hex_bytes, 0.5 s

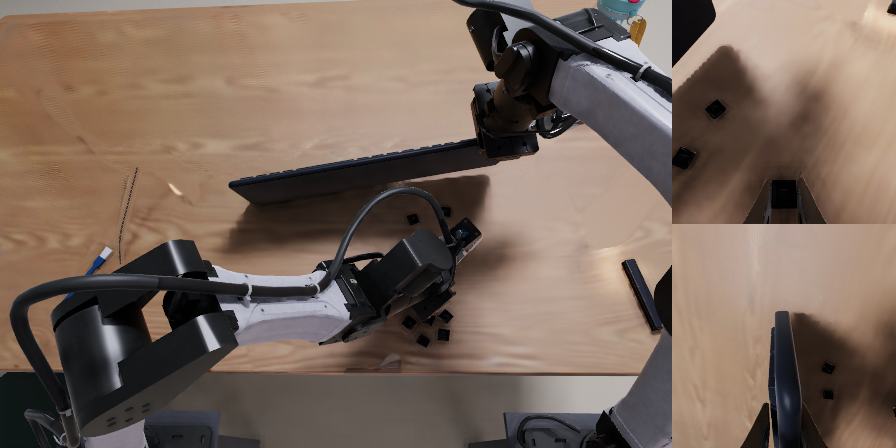R 190 568 407, 4 96 29, 11 28 -95, 18. L 125 682 257, 60 66 46, 57 4 -82, 16. Camera 720, -5 90 44, 100 6 0

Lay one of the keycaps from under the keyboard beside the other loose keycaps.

800800800800800800DAF7F6AA37E7386676C5CE03
